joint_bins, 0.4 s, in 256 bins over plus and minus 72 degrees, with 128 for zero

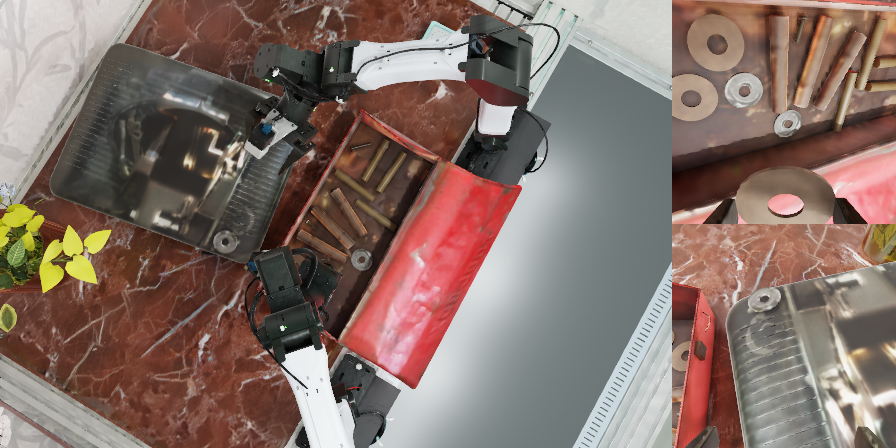R joints 24 99 68 -21 -44 -43, 338 -27 165, 13 82 -56, 99 -13 4, 74. L joints -41 68 57 -63 19 -46, 143 109 155, -3 -41 -91, 4 -91 41, 51. Camera 102 123 1292, 6 -10 -99, -86 -51 0

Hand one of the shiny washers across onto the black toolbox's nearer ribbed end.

119 114 105 149 106 137 203 139 125 122 141 147 132 110
